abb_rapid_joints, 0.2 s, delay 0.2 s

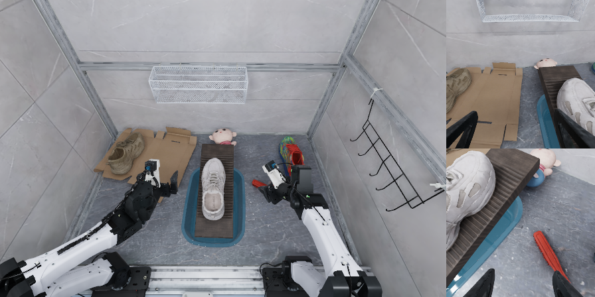R joints 0 60 42 -29 -26 -25, 295 -230 178, 62 43 -65, 57 -82 1, 61. L joints -39 55 30 10 -30 -8, 311 166 238, 96 -13 -23, -13 -99 2, 94. Camera -129 -52 899, 65 -1 -76, 0 -100 1
T_ROB_R: MoveAbsJ [0.4,59.8,42.4,-28.9,-25.6,-25.0], vmax, fine, tool0;
T_ROB_R: g_MoveTo 61.3;
T_ROB_L: MoveAbsJ [-39.3,55.1,29.9,10.3,-29.6,-8.1], vmax, fine, tool0;
T_ROB_L: g_MoveTo 93.8;

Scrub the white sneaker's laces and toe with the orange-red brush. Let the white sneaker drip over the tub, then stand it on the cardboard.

T_ROB_R: MoveAbsJ [-11.7,71.1,43.2,-29.2,-42.4,-46.8], vmax, fine, tool0;
T_ROB_R: g_MoveTo 53.1;
T_ROB_L: MoveAbsJ [-58.3,63.5,32.3,5.3,-52.9,-20.2], vmax, fine, tool0;
T_ROB_L: g_MoveTo 94.1;
